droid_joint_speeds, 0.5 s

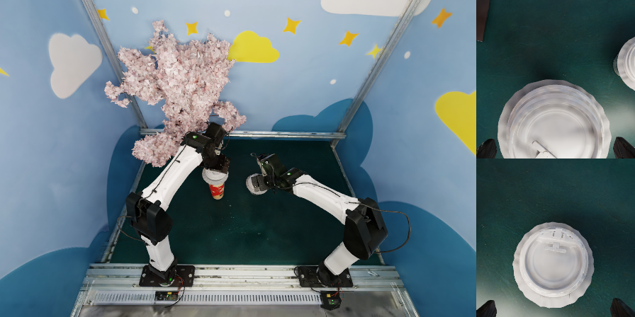R joints 40 95 71 -31 8 12, 361 -75 150, 54 21 -82, 35 -93 -1, 91. L joints -26 103 108 -73 -5 -10, 370 137 237, 36 -10 -93, -25 -97 0, 91. Camera -120 60 895, 63 -2 -78, 0 -100 3

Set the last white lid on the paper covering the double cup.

[0.00, 0.00, 0.00, 0.00, 0.00, 0.00, 0.00, -0.03, -0.09, 0.19, -0.28, -0.01, -0.03, 0.00]
